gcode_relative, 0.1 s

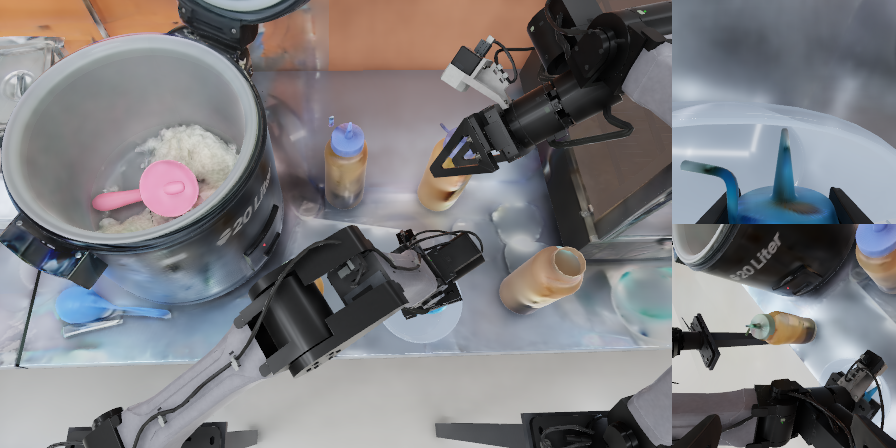R 338 -99 376, -11 71 -69, 53 -55 -65, 83. L 248 -132 37, 10 -30 -95, 25 -92 31, 56. Camera 36 70 885, 40 -3 -92, -3 -100 2

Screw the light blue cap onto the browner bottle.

T1 G91 G1 X0.0 Y0.0 Z0.0 A0.0 B0.0 C0.0 S82.9
T2 G91 G1 X0.3 Y0.3 Z-0.1 A0.0 B0.0 C0.0 S14.9
